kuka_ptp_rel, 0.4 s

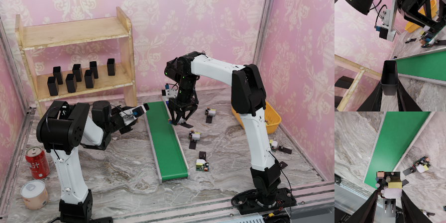R joints 31 115 108 -82 -11 3, 316 -79 148, -8 18 -98, 46 -86 -20, 48. L joints -20 93 34 51 27 55, 373 83 168, 66 -74 -12, -53 -35 -77, 28. Camera -587 152 852, 80 -16 -58, -20 -98 0

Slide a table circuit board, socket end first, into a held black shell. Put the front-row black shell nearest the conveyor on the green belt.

R: PTP_REL {A1 3.08, A2 -0.72, A3 0.56, A4 -1.71, A5 -1.23, A6 1.54}
R: GRIP(42.3)
L: PTP_REL {A1 -2.03, A2 2.20, A3 1.22, A4 -3.14, A5 3.30, A6 10.56}
L: GRIP(21.4)
